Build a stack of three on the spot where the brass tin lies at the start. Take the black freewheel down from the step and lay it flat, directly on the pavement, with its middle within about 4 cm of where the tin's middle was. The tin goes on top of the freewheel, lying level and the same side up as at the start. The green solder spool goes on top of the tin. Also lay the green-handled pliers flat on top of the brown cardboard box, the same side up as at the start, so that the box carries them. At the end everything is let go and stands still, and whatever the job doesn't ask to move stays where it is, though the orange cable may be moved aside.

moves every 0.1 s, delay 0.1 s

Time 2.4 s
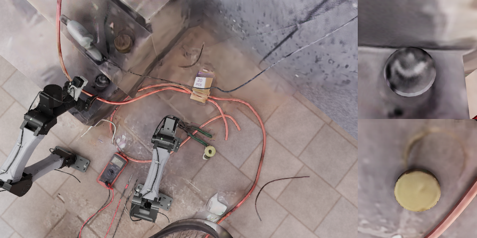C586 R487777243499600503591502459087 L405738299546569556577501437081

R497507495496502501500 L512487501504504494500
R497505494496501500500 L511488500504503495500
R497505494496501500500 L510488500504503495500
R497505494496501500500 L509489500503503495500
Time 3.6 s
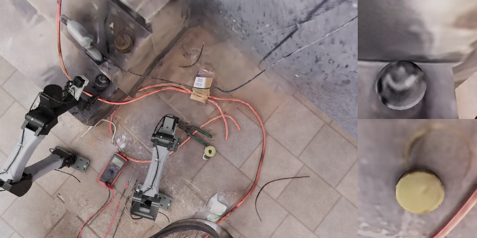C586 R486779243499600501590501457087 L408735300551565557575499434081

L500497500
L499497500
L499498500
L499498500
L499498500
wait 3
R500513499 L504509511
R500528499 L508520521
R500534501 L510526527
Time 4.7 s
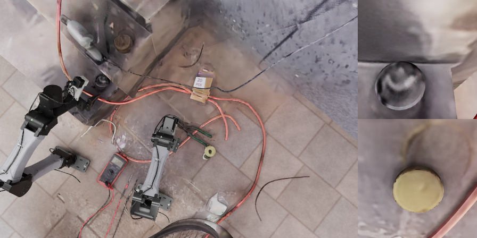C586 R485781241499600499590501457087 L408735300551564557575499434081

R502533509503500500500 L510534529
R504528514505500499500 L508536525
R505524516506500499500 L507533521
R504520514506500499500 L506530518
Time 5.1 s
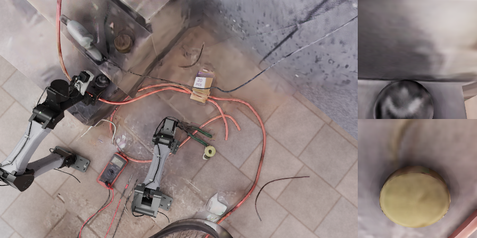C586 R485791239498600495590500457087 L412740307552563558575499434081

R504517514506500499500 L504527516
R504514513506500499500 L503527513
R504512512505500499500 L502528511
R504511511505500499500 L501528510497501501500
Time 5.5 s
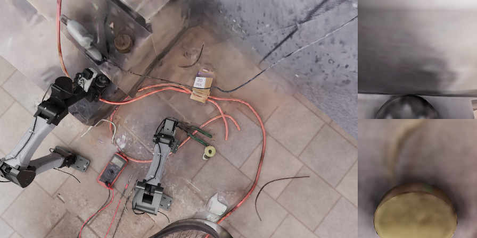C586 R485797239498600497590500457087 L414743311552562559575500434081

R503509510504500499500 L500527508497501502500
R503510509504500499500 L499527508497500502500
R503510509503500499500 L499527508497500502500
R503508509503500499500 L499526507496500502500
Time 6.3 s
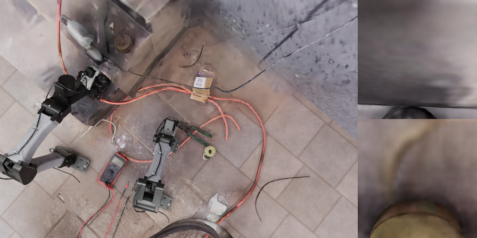C586 R485800240498600498590500457087 L415745313553561559575499434081

R503502508503499500500 L497522502496500502500
R502502507 L497520502496501502500
R501501506 L498513500
R500500504 L499509499
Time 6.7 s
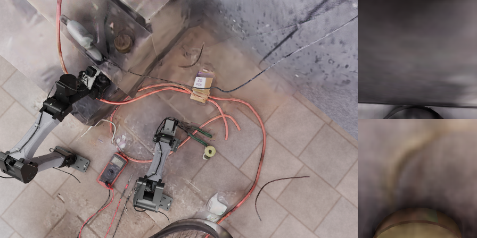C586 R485801241499600499590501457087 L415749314552562558575499434081

L499507498
L499507498
L499507498
L499506498
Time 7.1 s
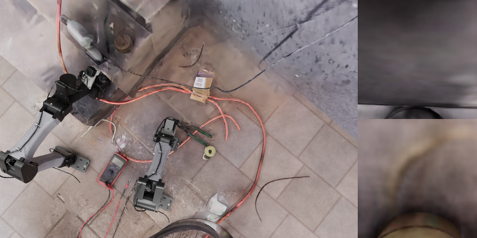C586 R486801242499600500591501458087 L415749314553562558575498434081

L499506498
L499506498
L499506498
L499506498
L499506498
L499506498
R500499500500501500460 L499506498498500502461
R500499500500501500460 L499506498498500502461
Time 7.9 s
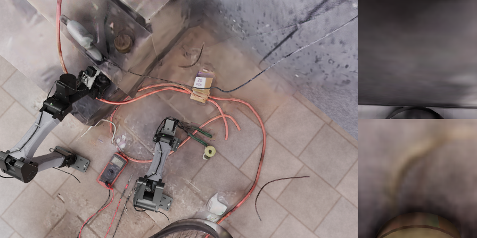C586 R486801242499600500591501458069 L415749314553562558575499433062

R500499500500501500474 L499505498498499502480
R500500500500501500483 L498506498498499501481
R500499500500501499483 L498506498498499501482
R500499500500500499483 L497505499498499501482
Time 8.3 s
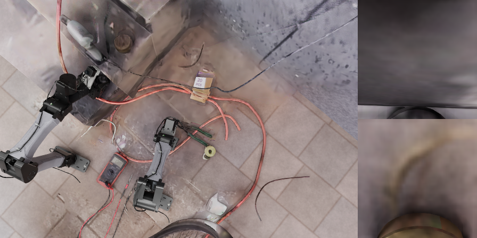C586 R486801242499600500591501458061 L415749314553562558575499433061

R501488500 L495495492
R501477500 L493485486
R504458498 L489470473
R507443495 L484455462
R511436490 L481444455
R514436484 L482435454502499499487
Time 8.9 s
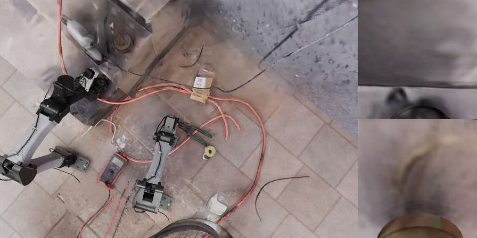C586 R487790245499600502590501457061 L411745308551567555575498433043

R509455482 L488445467503499498500
R503474482497498501490 L491456479505498497500
R500500500500500500490 L500500500500500500500
R500500500500500500490 L500500500500500500500
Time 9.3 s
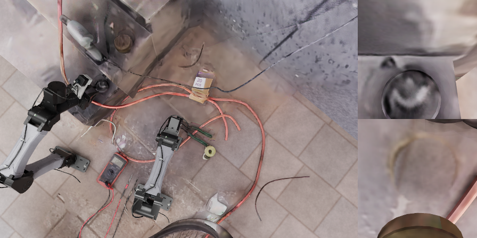C586 R490781243499600501590501456061 L409740300550570551574497433042

L501496502
L501483500505500497500
L501477501507499496500
L501477501507499496500
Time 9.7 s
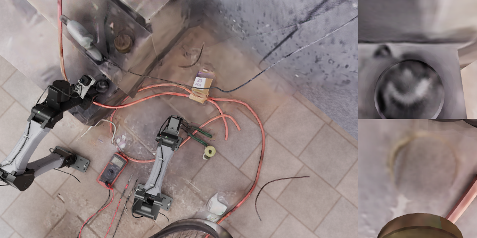C586 R490781243499600501590501456061 L409745300548574547574496433042

L502476503508492496535
L502475505509484496535
L504476510510477496519
L502476516511471496500
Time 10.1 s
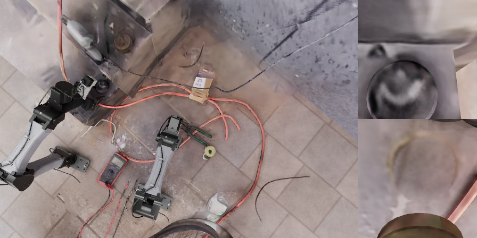C586 R490781243499600501590501456061 L410746299543575550577497437077

L503478522512469495500
L503481526513469494500
L502483526512474494500
L501484525512480493500
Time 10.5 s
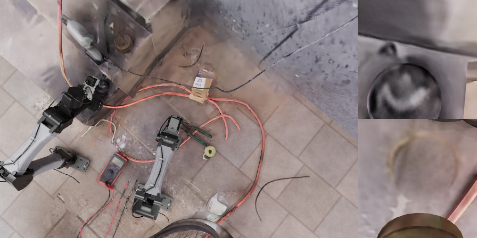C586 R490781243499600501590501456061 L412747300530575559588502453077

L501482522511485493500
L502482519511488493500
L504486517510490493500
L504486515509492493500
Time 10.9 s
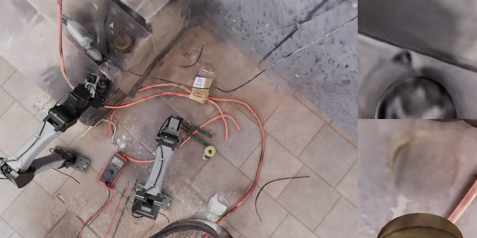C586 R490781243499600501590501456061 L411749304523573565593504463077

L505488514509494494500
L505490514508495494500
L505489512507495494500
L504488510506495494500
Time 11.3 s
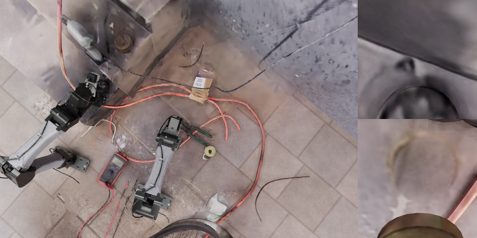C586 R490781243499600501590501456061 L412749306522571567593504465077

L503487509506496494500
L503486508506496494500
L503486508506496494500
L503486508506496494500
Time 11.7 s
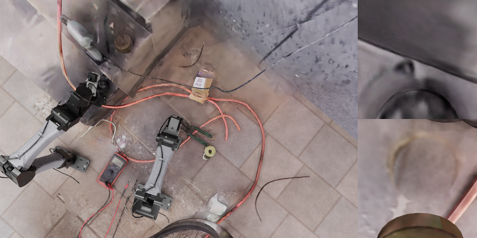C586 R490781243499600502590501456061 L412750306522571567594504465077

L503487507505496495500
L502488506505497496500
L502490504504498497500
L502491503503499498500
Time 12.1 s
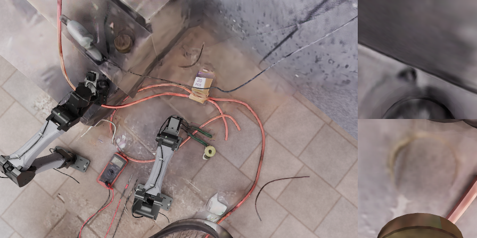C586 R490781243499600502590501456061 L412748308522568570595502468077

L501494501
L501495500
L501496500
L500496499
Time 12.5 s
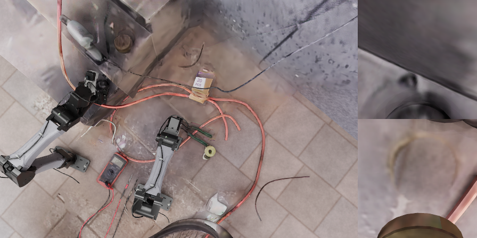C586 R490781243499600502590501456061 L413747308522567571595501469077

L500496500
L500496500
L500496500
L500496500
L500496500
L500497500
L500497500
L500497500
L500500499499501500500
L500504499498501501500
L500507499496501501500
L499509499495502501500
L499512498494502501500
L500517497493502502500
L500518497493502502500
L499517497493502502500
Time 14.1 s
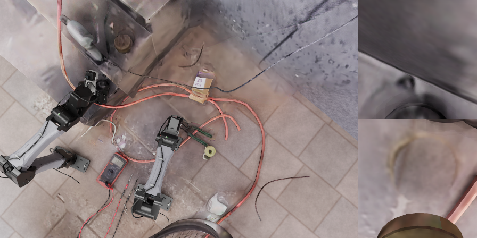C586 R490781243499600502590501456061 L413747308523567571595501469077

L499517497494502502500
L498517497494501502500
L498517498494501502500
L498517498494501502500
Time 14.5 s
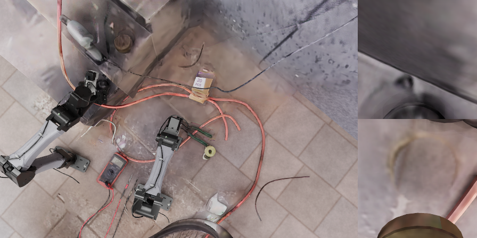C586 R490781243499600502590501456061 L413747308524567571595500468077

L498517498494501503500
L499515497495501503500
L499510497497501502500
L499506498
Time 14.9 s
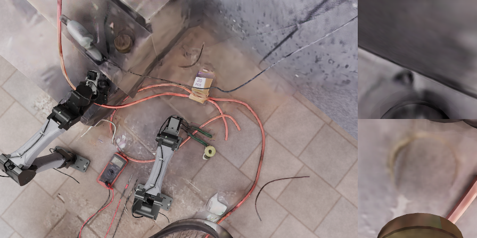C586 R490781243499600502590501456061 L413749308523569568595500468077

L499505498
L499505498
L499505498
L499505498
L499505498
L499505498
L499505498
L499505498
L499505498
L499504498
L499504499
L499504499
L499503499
L499503499
L499502499
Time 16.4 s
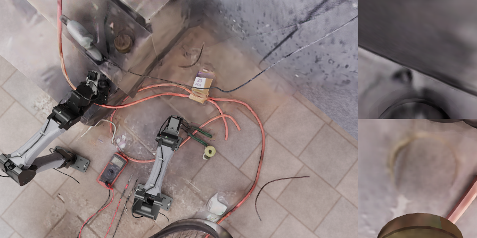C586 R490781243499600502590501456061 L413750308523570568594501467077

L499502499
L499502499
L499502499
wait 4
L500501500499500500464
L500500500499499500464
L501497501500500499480
L501497501500500500480
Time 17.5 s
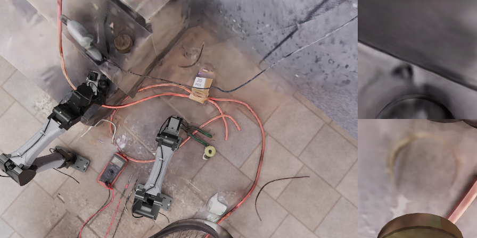C586 R490781243499600502590501456061 L413751307523571567594501467062

L501497501500500500480
L501497501
L501483500
L501469499
L502450490
L503432482504500498490
L507422476508500496490
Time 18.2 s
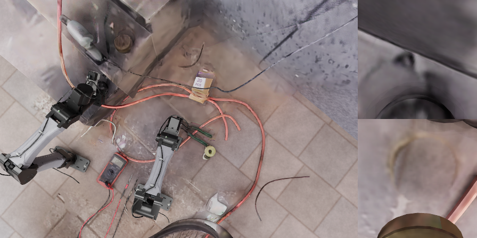C586 R490781243499600502590501456061 L411748303519578560595502468062

L510419470511500495490
L504435479512499495490
L497448491513498495490
L493456502514496495490
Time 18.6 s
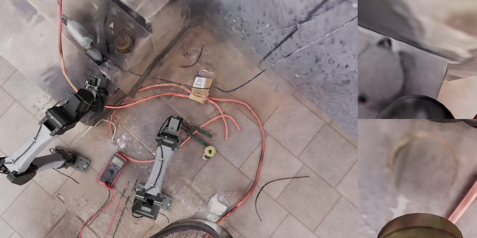C586 R490781243499600502590501456061 L415738294521580556593501464062

L496457507515497494490
L498455510516497493490
L500454511517498492490
L501457510516498492490
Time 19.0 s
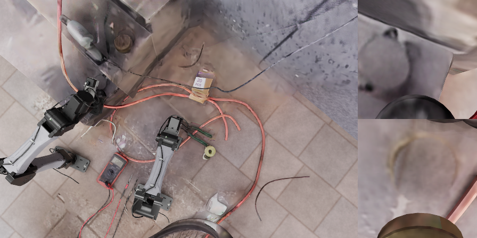C586 R490781243499600502590501456061 L414737294518580557594503466062

L502465509513499493490
L505478509509500495490
L508491508505501497490
L507499506
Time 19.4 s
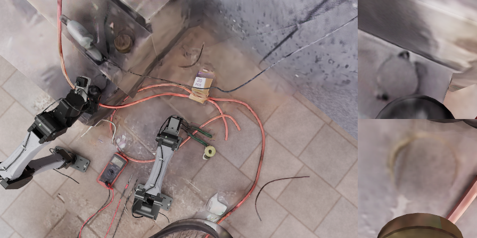C586 R490781243499600502590501456061 L412727295521572566595501469062

L506502504
L504504502
L503505501
L502506500
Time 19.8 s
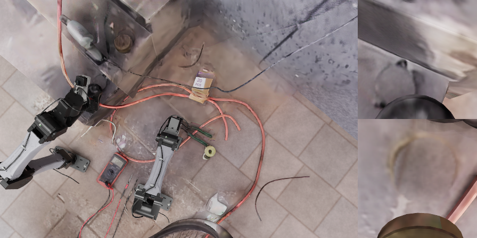C586 R490781243499600502590501456061 L413726296523570568595500468062

L502506500
L502506500
L501506499
L501504499
